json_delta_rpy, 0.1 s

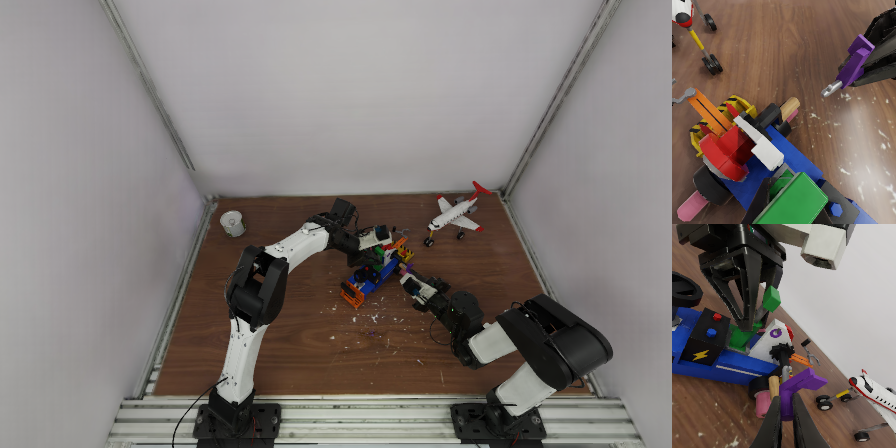R 335 -145 110, 88 45 -16, 45 -64 62, 11. L 398 -53 95, -4 -76 -64, -100 3 2, 22. Camera -110 37 879, 64 3 -77, 1 -100 -4

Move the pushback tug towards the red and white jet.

{"right": {"grip": 0.06}, "left": {"position": {"x": 0.7, "y": -1.0, "z": -0.8}, "rotation": {"roll": 0.1, "pitch": 0.2, "yaw": -1.0}, "grip": 0.00}}
